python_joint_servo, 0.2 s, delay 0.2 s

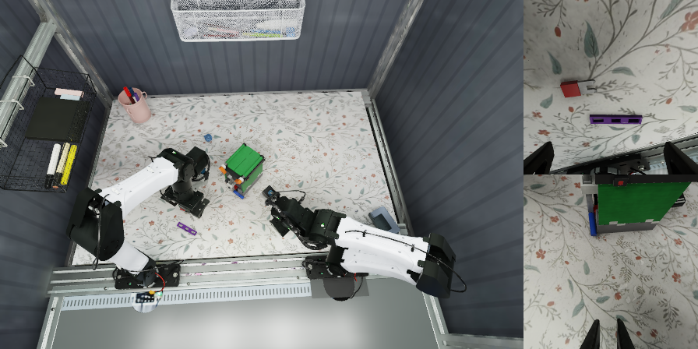R joints 62 50 31 -33 18 12, 163 -112 111, 55 38 -75, 65 -75 10, 15. L joints -33 94 65 -73 0 -3, 196 175 78, -15 10 -98, -51 -86 0, 92. Camera -146 -48 965, 46 -3 -89, -5 -100 0
right.servo_j([1.083, 0.875, 0.545, -0.573, 0.308, 0.210])
right.gripper.move(0.015)
left.servo_j([-0.568, 1.634, 1.140, -1.268, 0.001, -0.051])
left.gripper.move(0.092)

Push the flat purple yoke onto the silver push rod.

right.servo_j([1.027, 0.743, 0.416, -0.334, 0.166, 0.123])
right.gripper.move(0.016)
left.servo_j([-0.601, 1.721, 1.076, -1.319, 0.017, -0.070])
left.gripper.move(0.093)
